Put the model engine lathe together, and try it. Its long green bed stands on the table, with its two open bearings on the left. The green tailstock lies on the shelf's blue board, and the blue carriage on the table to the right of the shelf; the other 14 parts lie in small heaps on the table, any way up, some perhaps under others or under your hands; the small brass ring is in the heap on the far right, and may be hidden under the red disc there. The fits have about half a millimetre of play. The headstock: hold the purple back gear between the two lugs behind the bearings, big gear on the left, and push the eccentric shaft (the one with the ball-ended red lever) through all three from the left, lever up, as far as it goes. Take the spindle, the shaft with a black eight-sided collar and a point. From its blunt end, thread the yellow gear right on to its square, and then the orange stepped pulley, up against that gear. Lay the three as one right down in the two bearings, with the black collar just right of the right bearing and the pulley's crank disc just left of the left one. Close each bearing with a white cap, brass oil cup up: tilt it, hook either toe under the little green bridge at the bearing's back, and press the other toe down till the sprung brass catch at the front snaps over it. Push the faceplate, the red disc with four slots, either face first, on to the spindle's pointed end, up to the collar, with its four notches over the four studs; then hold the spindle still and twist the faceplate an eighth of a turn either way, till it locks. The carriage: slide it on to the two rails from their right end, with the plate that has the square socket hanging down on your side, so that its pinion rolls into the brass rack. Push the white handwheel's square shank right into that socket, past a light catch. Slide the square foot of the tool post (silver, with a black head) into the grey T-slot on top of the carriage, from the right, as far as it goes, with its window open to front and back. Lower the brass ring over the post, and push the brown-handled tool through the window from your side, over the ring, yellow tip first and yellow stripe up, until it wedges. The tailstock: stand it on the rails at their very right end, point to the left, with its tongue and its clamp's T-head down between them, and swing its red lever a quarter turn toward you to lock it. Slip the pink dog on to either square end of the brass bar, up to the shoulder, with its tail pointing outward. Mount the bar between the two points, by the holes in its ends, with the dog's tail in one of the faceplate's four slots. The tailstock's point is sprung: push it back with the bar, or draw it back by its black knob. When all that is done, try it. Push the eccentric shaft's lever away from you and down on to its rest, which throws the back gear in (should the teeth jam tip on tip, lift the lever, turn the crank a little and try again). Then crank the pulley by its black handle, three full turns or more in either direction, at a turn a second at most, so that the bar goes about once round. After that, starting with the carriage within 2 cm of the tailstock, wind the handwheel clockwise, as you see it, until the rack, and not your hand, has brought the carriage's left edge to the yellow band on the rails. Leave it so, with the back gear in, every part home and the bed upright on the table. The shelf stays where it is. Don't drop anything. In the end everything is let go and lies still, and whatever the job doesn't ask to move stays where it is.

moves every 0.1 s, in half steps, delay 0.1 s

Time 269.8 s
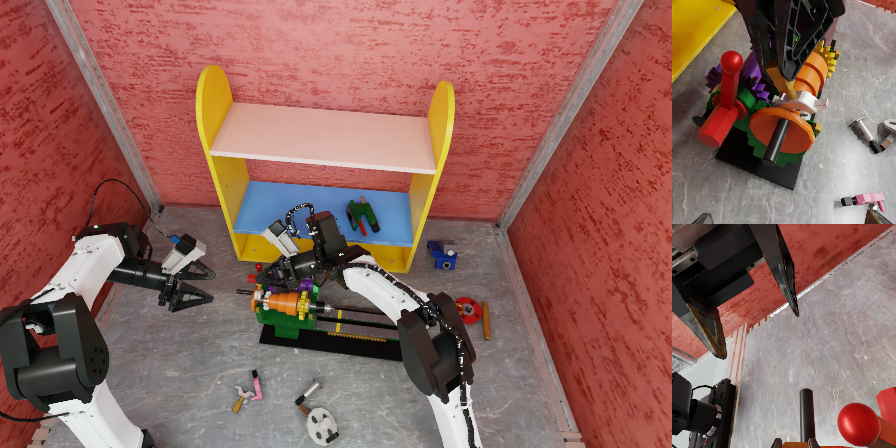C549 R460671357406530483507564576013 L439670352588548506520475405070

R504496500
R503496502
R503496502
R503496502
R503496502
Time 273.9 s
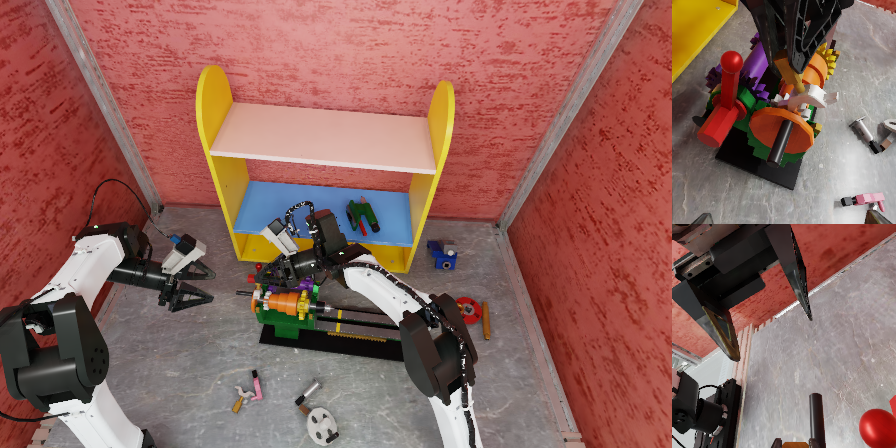C549 R460668356406529483505563577013 L439670352588548506520475405070

R502516508
R504520505
R504524500493502496490
R504520498493502496490
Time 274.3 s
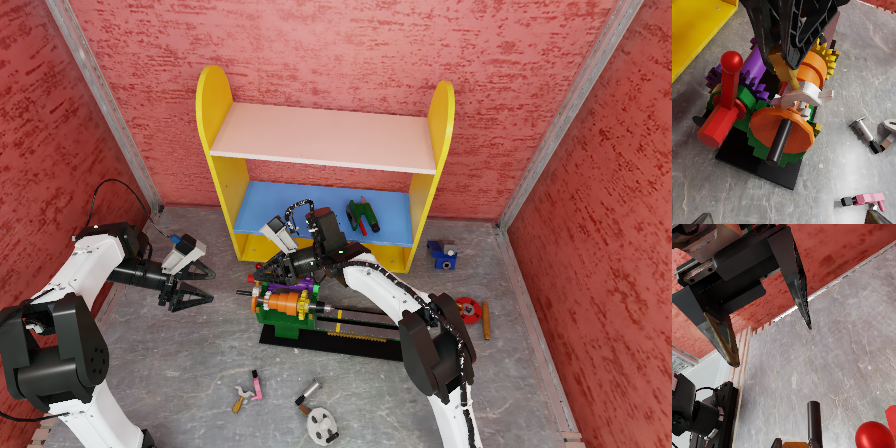C549 R459667357405528483504562579013 L439670352588548506520475405070

R502520497493502496490
R504520498492502497490
R504520498492502497490
R504520498493502496490
R503518495492500495490
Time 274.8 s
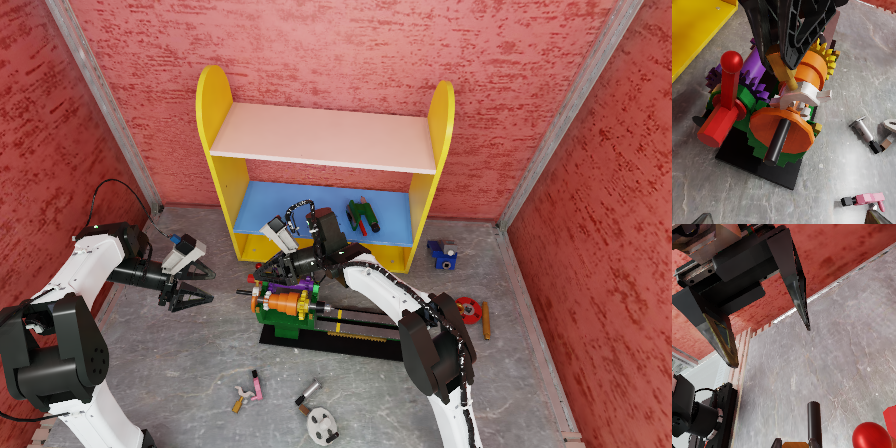C549 R459667358405527484504561579013 L439670352588548506520475405070

R503518495492500495490
R503518495492502495490
R506522494490502494490
R512526496490506494490
R514528497488506492490
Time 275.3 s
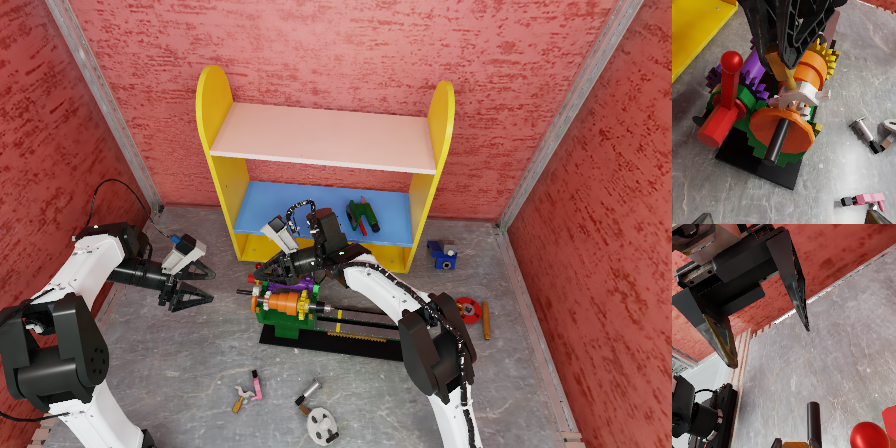C549 R460668358405526484503561579013 L439670352588548506520475405070

R510528495489506491490
R509526494488504490490
R509526494488504490490
R509524494488504490490
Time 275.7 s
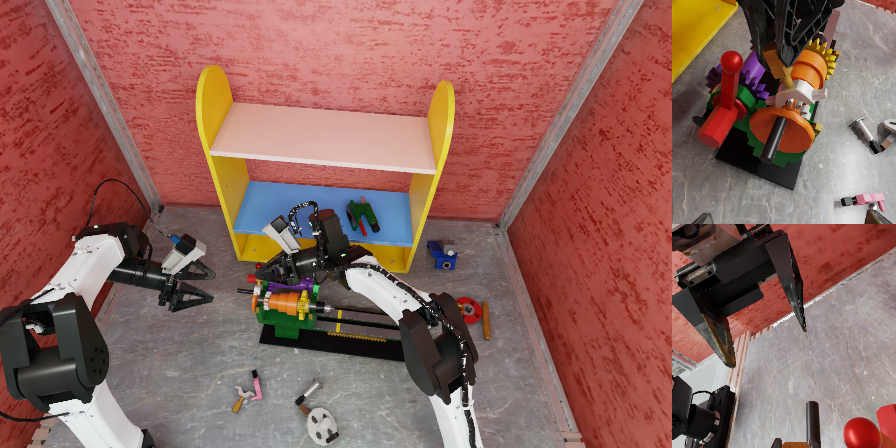C549 R460668358404525485503560580013 L439670352588548506520475405070

R509524494488504490490
R507524493488504490490
R507524493488504490490
R506522490487502491490
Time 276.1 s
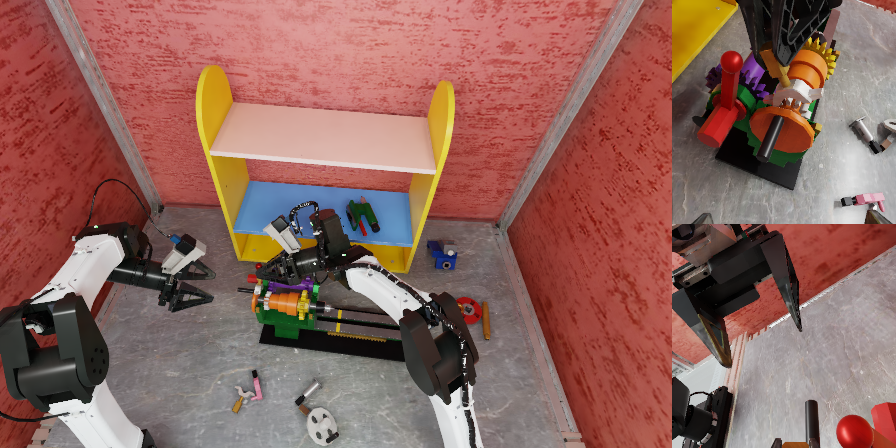C549 R460668359404526486505560580013 L439670352588548506520475405070

R506522487487502491490
R505520484487500491490
R498490496
R498488496
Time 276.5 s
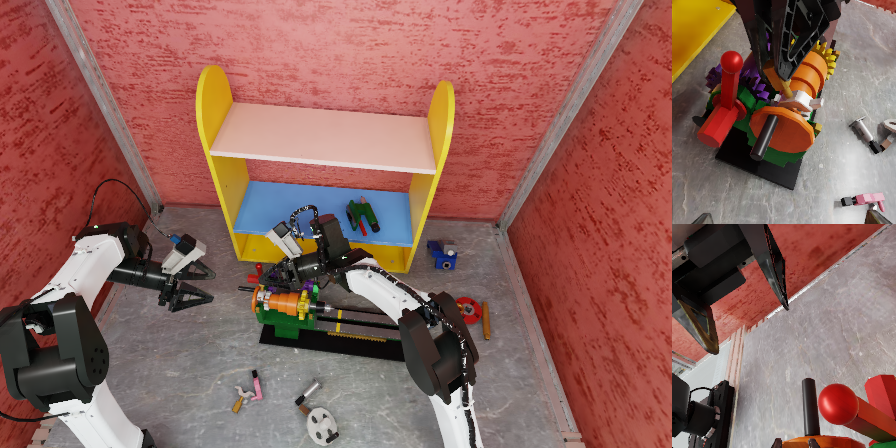C549 R462673358405529485508565575013 L439670352588548506520475405070

R497488498
R498486499
R497488498
R497488498
R498488499
R498488499
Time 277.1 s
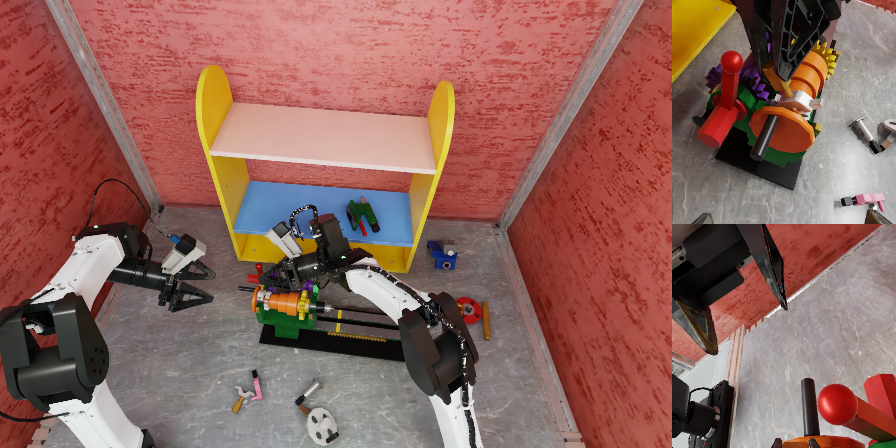C549 R462673358406530486509565575013 L439670352588548506520475405070

R498488499
R499488497
R499488497
R496486500502498504490
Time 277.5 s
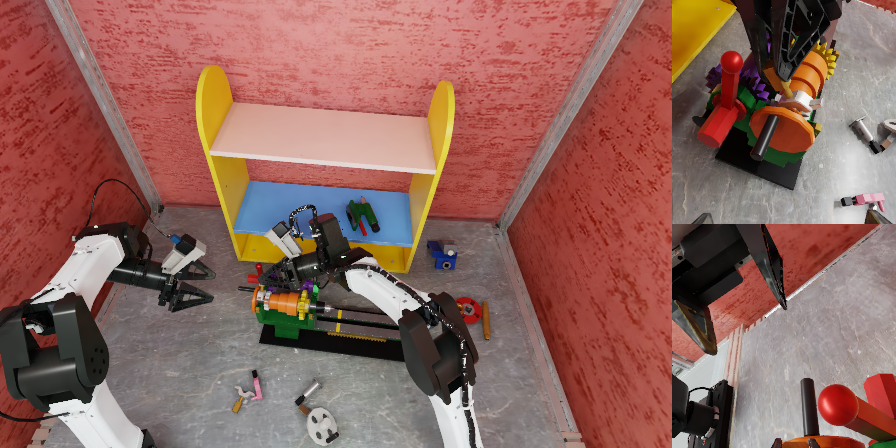C549 R461673358406530486510565575012 L439670352588548506520475405070

R494482501504498505490
R494484501504498505490
R494484501504498505490
R494484501504498505490
R494484501504498505490
R494484501504498505490
R494484501504498505490
R496484502504498505490
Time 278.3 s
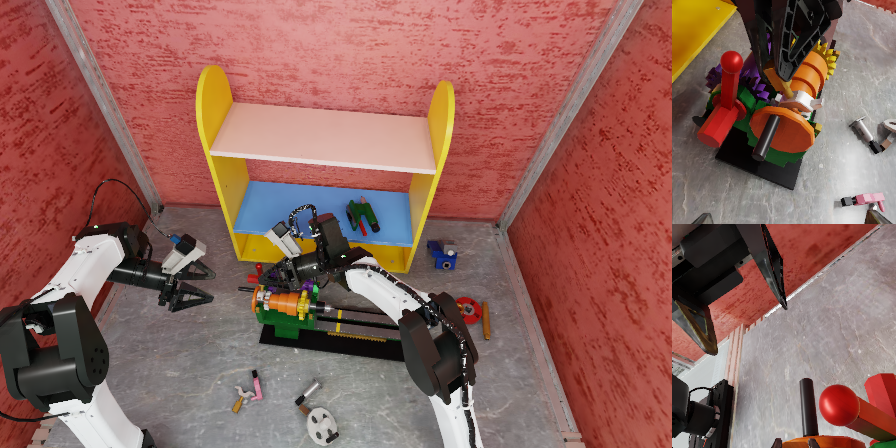C549 R461672358406531486510566575012 L439670352588548506520475405070

R496484502506498506490
R496484502506498506490
R495486504506498506490
R495486504506498506490
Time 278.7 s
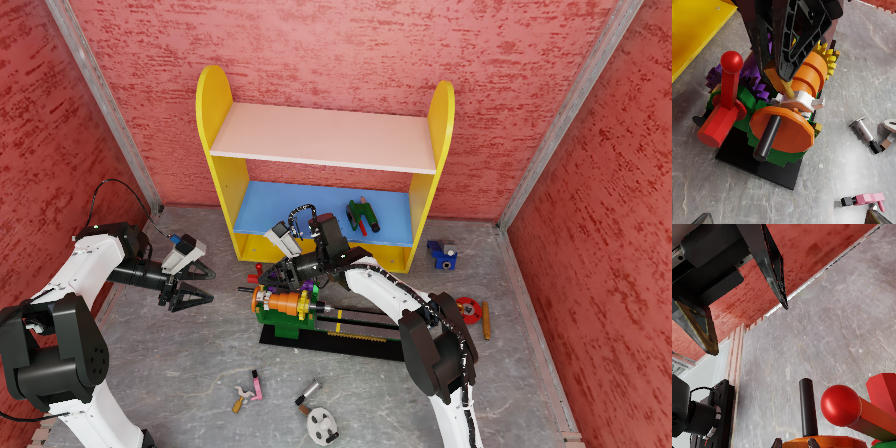C549 R461672358406531485510566574012 L439670352588548506520475405070

R495486504506498506490
R496488507507500504490
R497492508507500504490
R498494506506500502490
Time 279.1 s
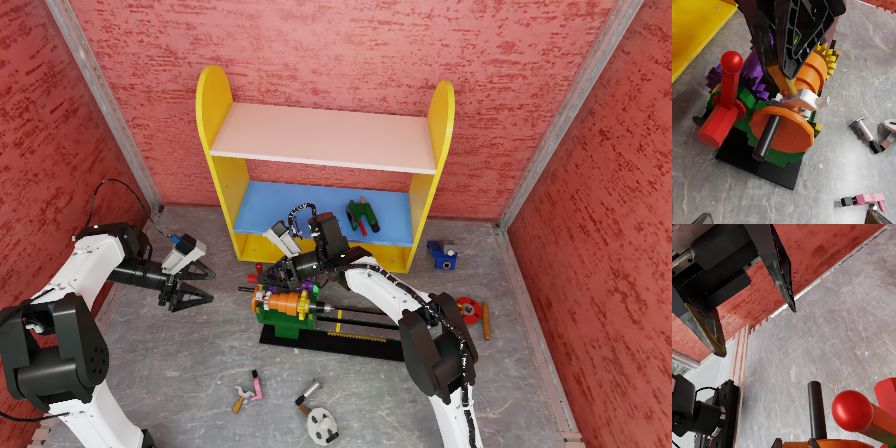C549 R461671357406529484508566575012 L439670352588548506520475405070

R500498504
R500502504
R501506503
R502508501
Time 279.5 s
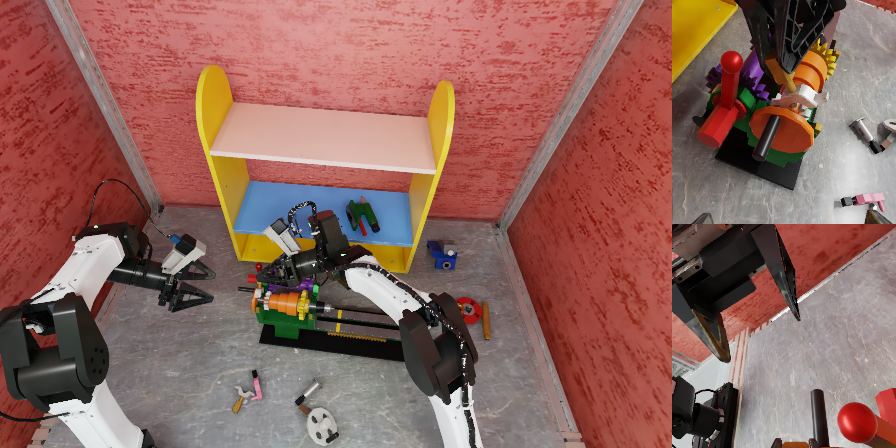C549 R461670358405528485507565576013 L439670352588548506520475405070

R502506501
R502506501
R502506501
R502506501
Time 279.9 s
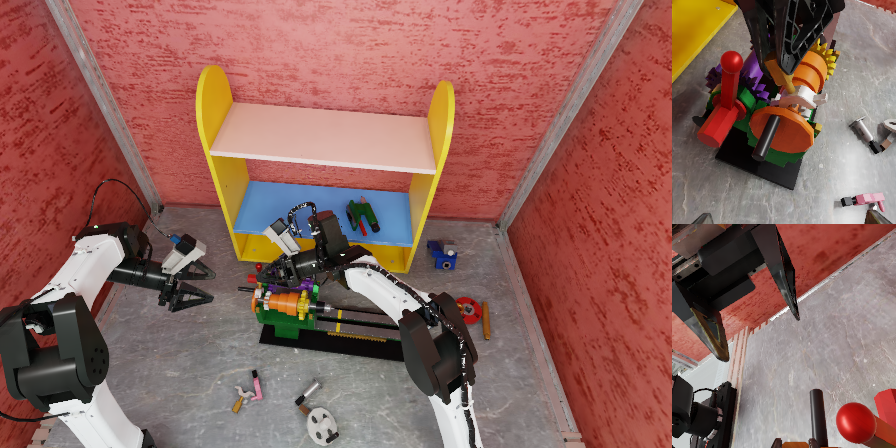C549 R461670358405528485507564577013 L439670352588548506520475405070

R502504501
hold
hold
hold
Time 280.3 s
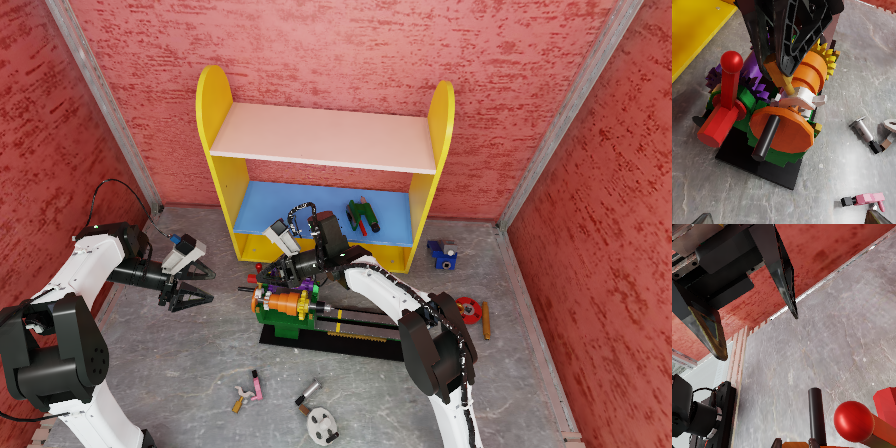C549 R461670358405529484507564576013 L439670352588548506520475405070

hold
hold
hold
R502504501
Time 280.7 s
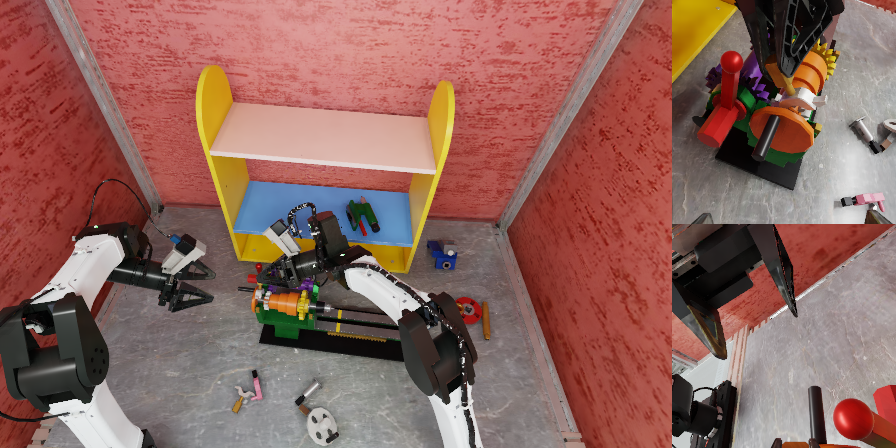C549 R461671358406529484507564576013 L439670352588548506520475405070

R503508502
R504514500
R506518499
R503518499
R499520497
R498522496
R495522497
R497524498
R497526498
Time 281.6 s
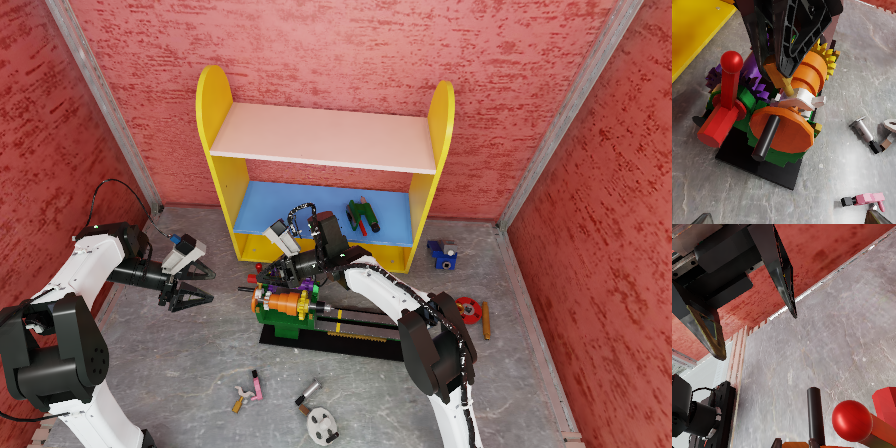C549 R460671358405529484507564577013 L439670352588548506520475405070

R495524497
R494526498
R497526498
R498528499500500500490
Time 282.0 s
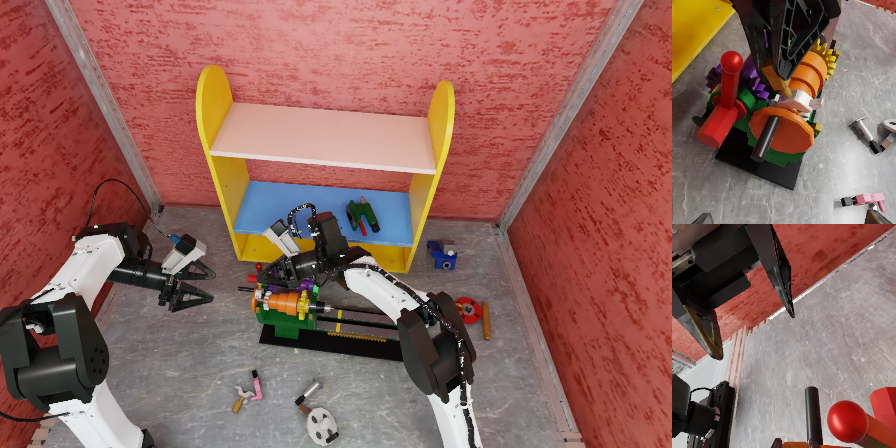C549 R460672358405529484507564577013 L439670352588548506520475405070

R501526498
R503526499503500499490
R503526499
R501524498
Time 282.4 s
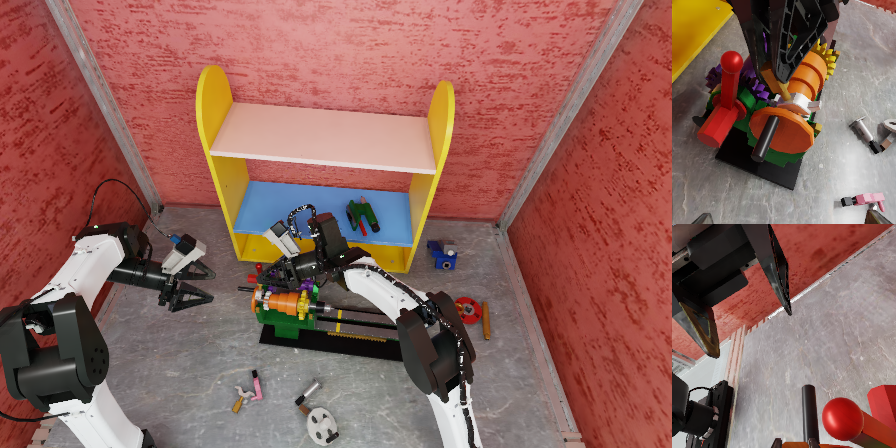C549 R460672358405529484507564577013 L439670352588548506520475405070

R501522498
R501522498
R501522498
R503520499
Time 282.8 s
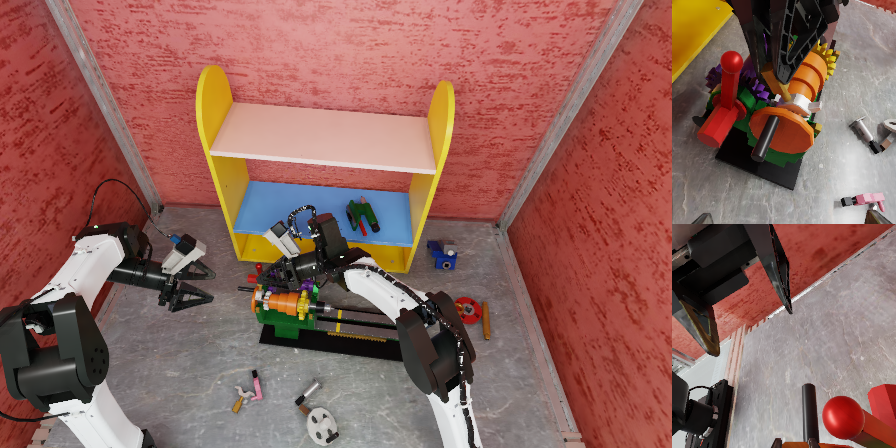C549 R461673358405528484506564577013 L439670352588548506520475405070

R501514503
R500508500
R502508501
R500508500
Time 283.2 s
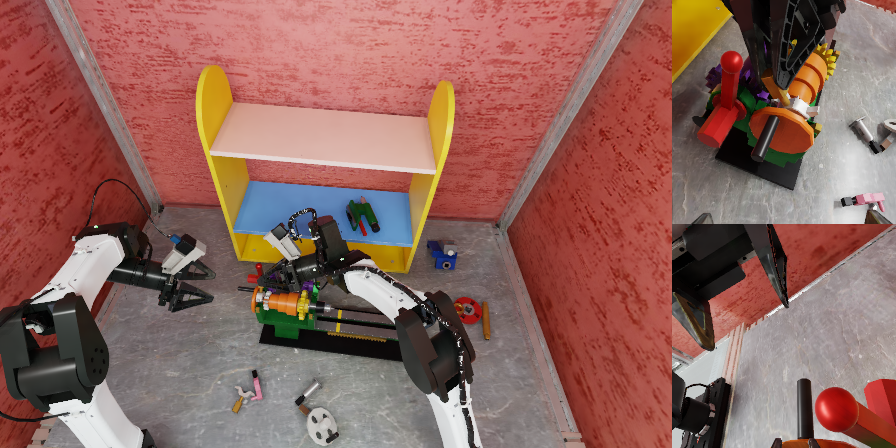C549 R461674358405528484505563578013 L439670352588548506520475405070

R501508503
R499508502
R499508502
R501508503
R500506500
R500506500
R500506500
R501506503507502497490
R500506504515502495490
R499506502520502494490
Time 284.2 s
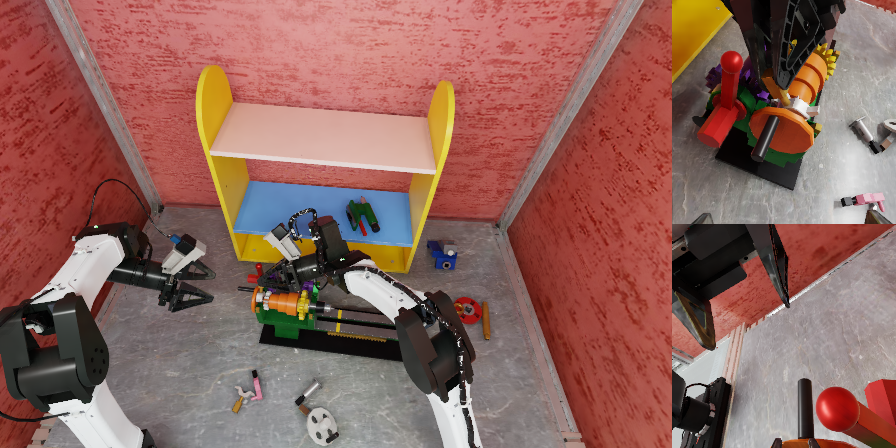C549 R461674358405528484504562578013 L439670352588548506520475405070

R497506501525504495490
R497506501528506494490
R497508501530506493490
R496508502531506492490
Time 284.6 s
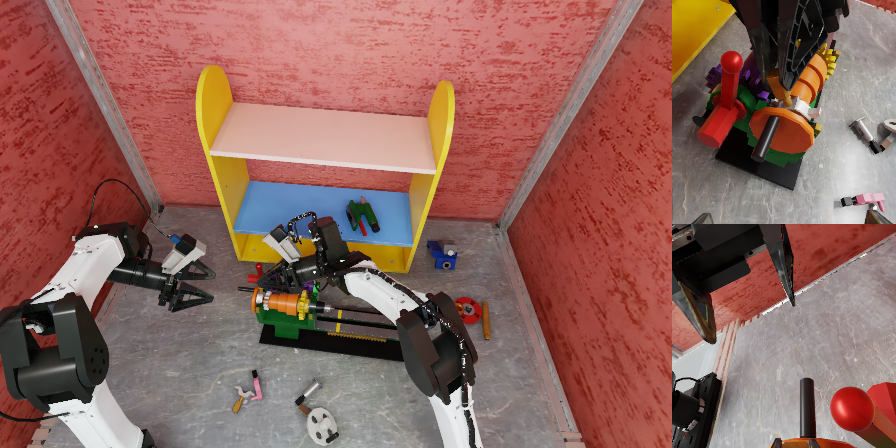C549 R461674357405529486504555583013 L439670352588548506520475405070

R497508501529504492490
R497508501529506492490
R496508502529506492490
R496508500533506493490
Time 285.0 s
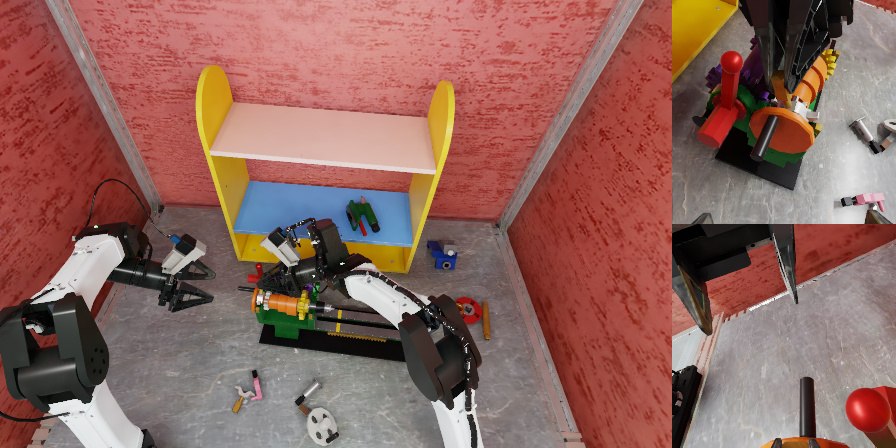C549 R461674356406533490505543590013 L439670352588548506520475405070

R495508497536506492490
R496508495540506493490
R496508495541506491490
R496508495540504493490
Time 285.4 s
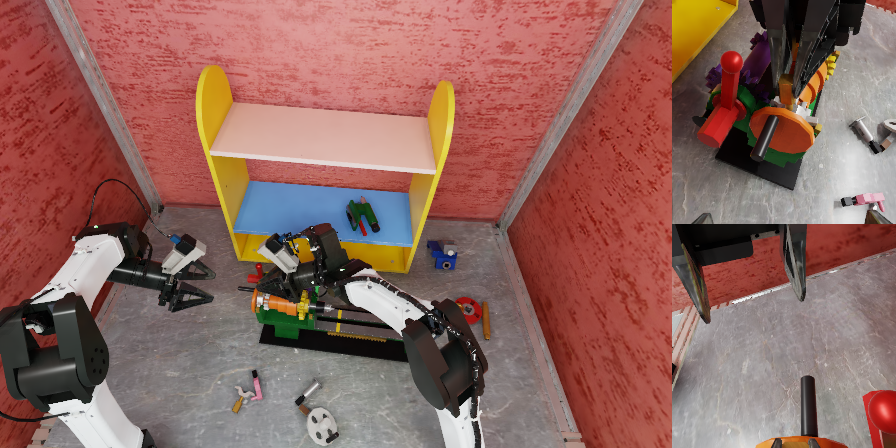C549 R460675355407536497507526596013 L439670352588548506520475405070

R496510495539504492490
R497512491539500494490
R497512491540498493490
R497512491532498494490
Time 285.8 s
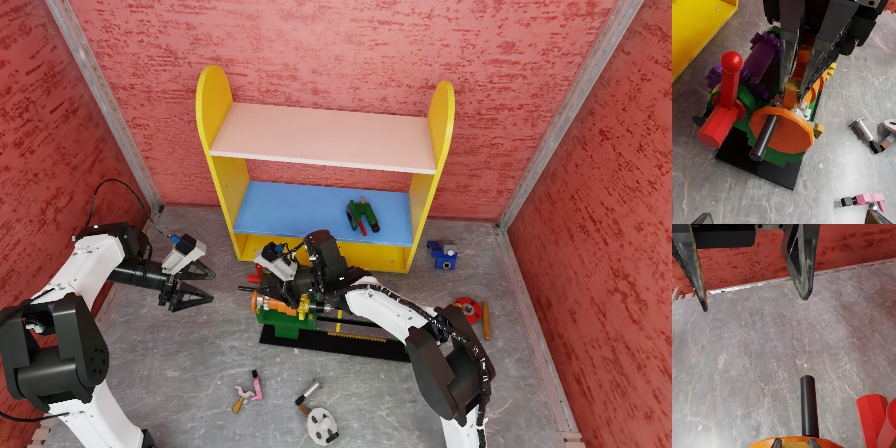C549 R460675354408538506510509599013 L439670352588548506520475405070

R497514491522498495490
R497514493517498496490
R497514493514498497490
R496514495512498496490
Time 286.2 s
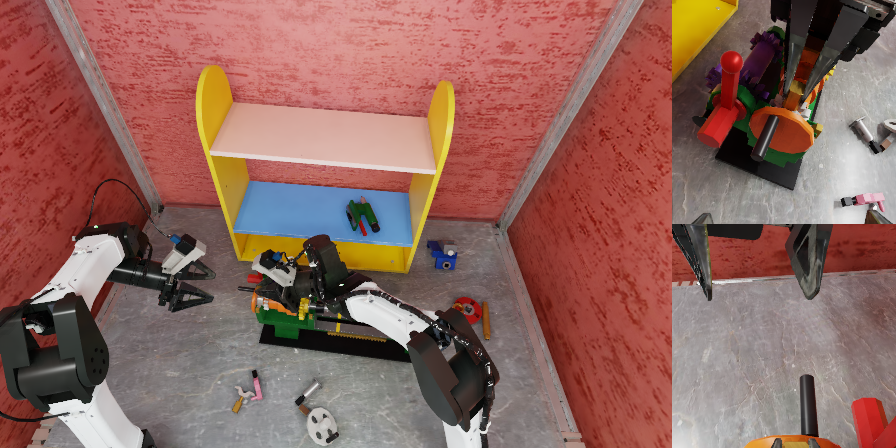C549 R460676353408538509510500600013 L439670352588548506520475405070

R498514496509498497490
R498514496505498496490
R498514496505498496490
R497514498505498496490
R498514496505498496490
R498514496505498496490
R498514496505498496490
R497514498505498496490
R497514498505498496490
R498514496505498496490
R498514496505498496490
R497514498505498496490
R500508500502500497490
R503500502500500500490
R503500502500500500524
R503500502500500500524
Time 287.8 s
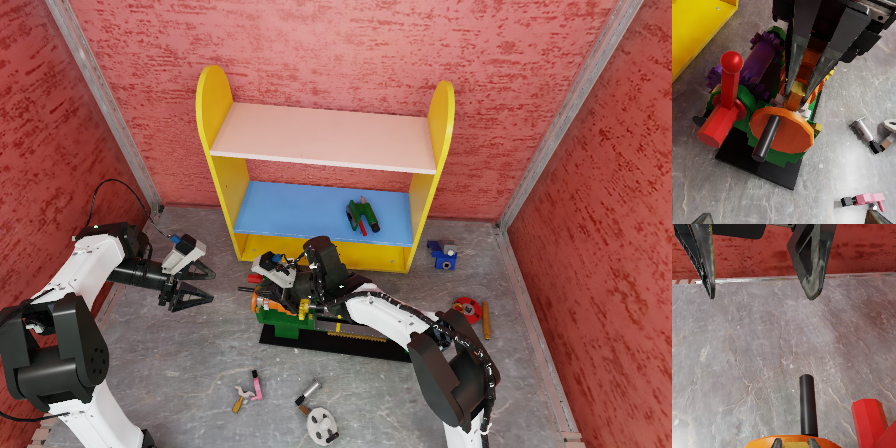C549 R460676353408538510510498599016 L439670352588548506520475405070

R502498501500500500519
R499486497
R498478496498496506500
R498478496498496506500
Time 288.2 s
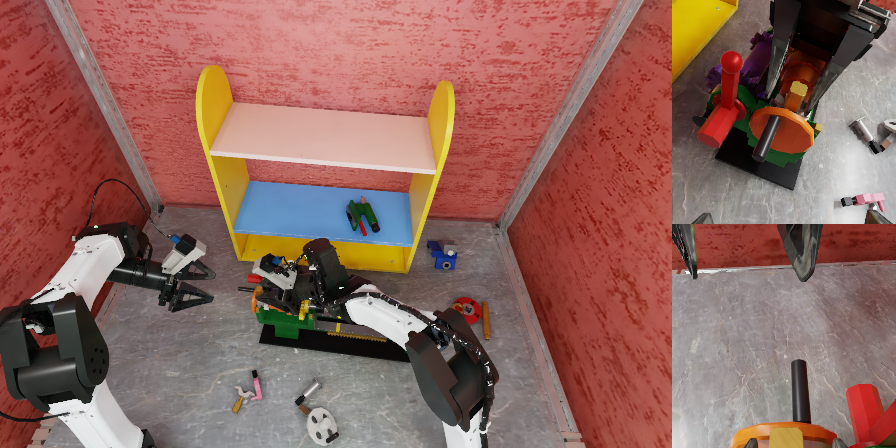C549 R461679354409540512512498599035 L439670352588548506520475405070

R496478495498494506500
R496480495498494506500
R496480495501496506500
R495482497
R496484500
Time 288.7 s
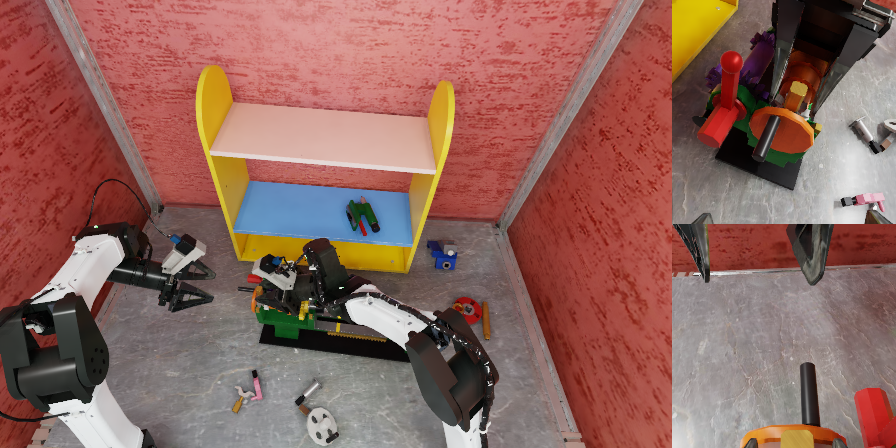C549 R460678353409539509510499600035 L439670352588548506520475405070

R498484503
R498484503
R498486503
R499488502
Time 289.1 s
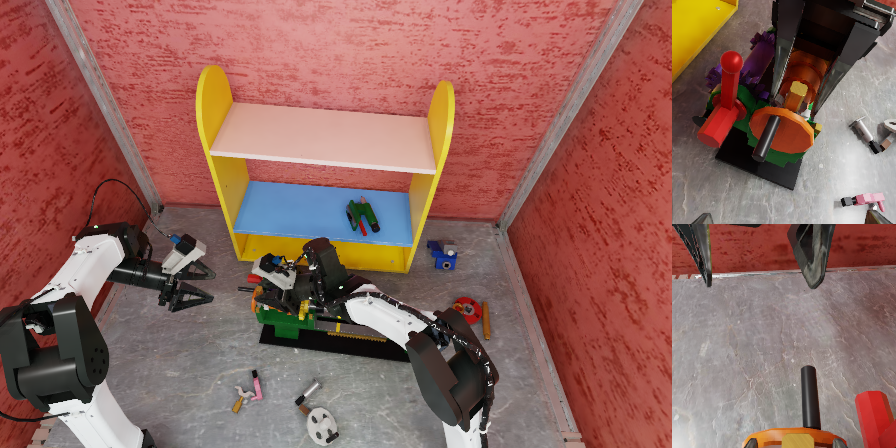C549 R460677353408539509510499600035 L439670352588548506520475405070

R501490503
R501490503
R499490502
R500492500
R500492500
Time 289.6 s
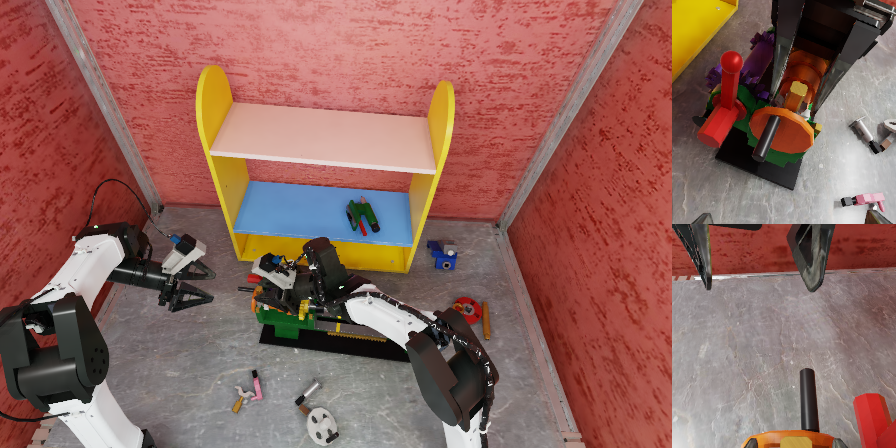C549 R460677353408538509510499600035 L439670352588548506520475405070

R502494501
R500494500
R500494500
R500494500
R502496501
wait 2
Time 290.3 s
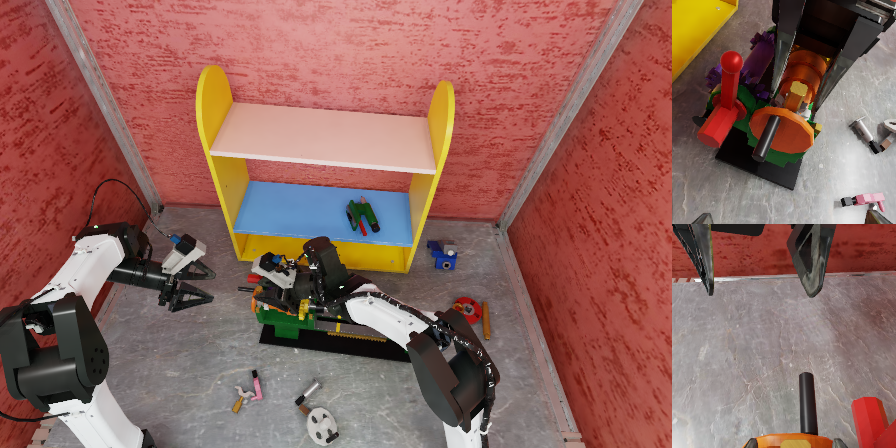C549 R460676353408538510510498600035 L439670352588548506520475405070

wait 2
R503502495493500496500 L488504507495488504500
R506502490488500492500 L478508516490476508500
R516496486491500480500 L462504507487462513500
R525494483495500471500 L450494492488454519500
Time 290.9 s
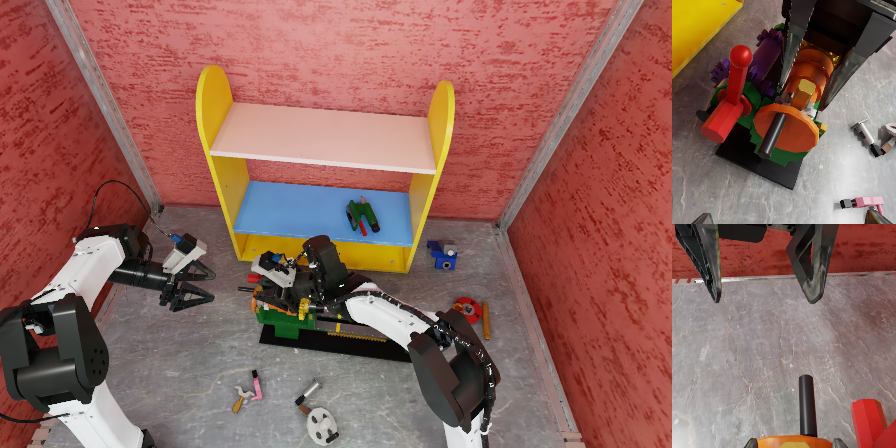C549 R460675353409539509510500600035 L438671353587549510527470409070

R510480473509496463500 L440486483490448522500
R495474463520490458500 L438484482490446522500
R470496454525482454500 L439492484488446523500
R456524446524478451500 L436498485486444522500
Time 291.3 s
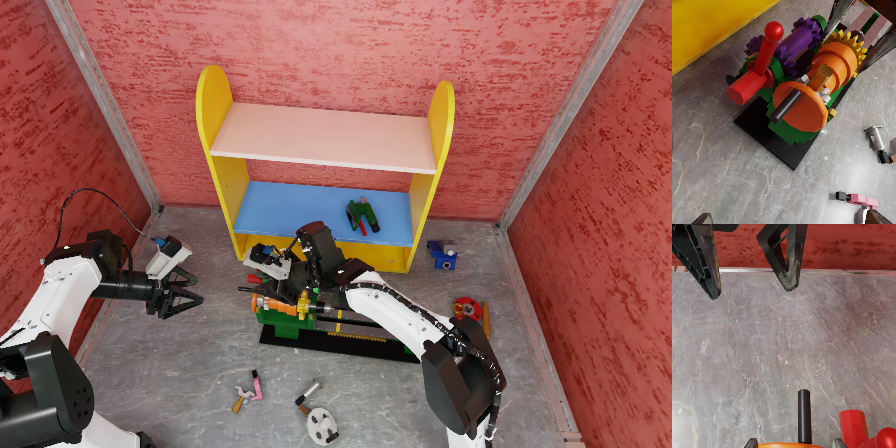C549 R458663350413548511505487599035 L430668348578557528552468420070

R458568447522476447500 L436500485486444522500
R460614451516476441500 L434500484486444522500
R472646451511474435500 L431498485488444523500
R481646445511474435500 L430498486487442525500
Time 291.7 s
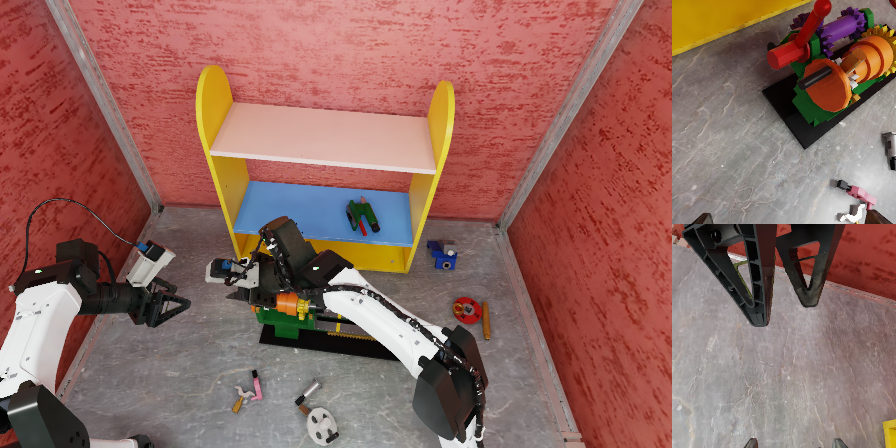C549 R449660343419557509490471595035 L424667344566564540570467436070

R494632439512472437500 L429498485487442525500
R502620435513468439500 L427498484488440526500
R509618437512466441500 L424498485488440526500
R517626437510466440500 L423496484488440526500
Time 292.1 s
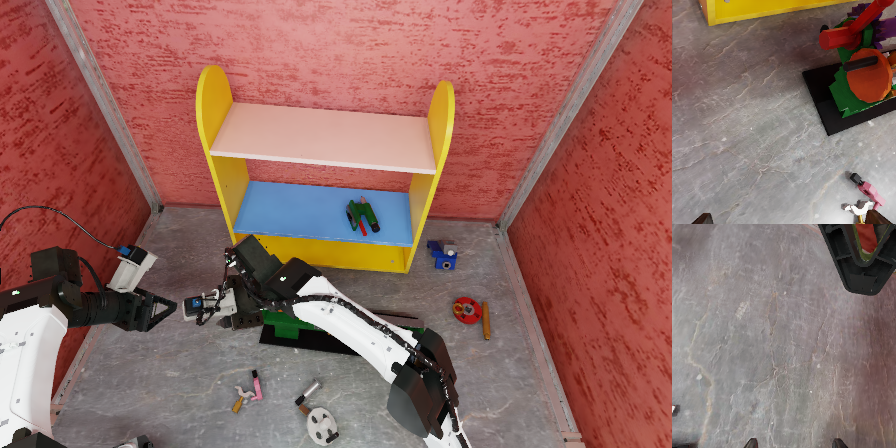C549 R443670332433574503466465587035 L415665339546574550588471462070

R528632437509466437500 L422494485490440527500
R534630436508464436500 L419492481490438527500
R541624436507462438500 L420490480490438527500
R549618439507462438500 L419488479490436527500
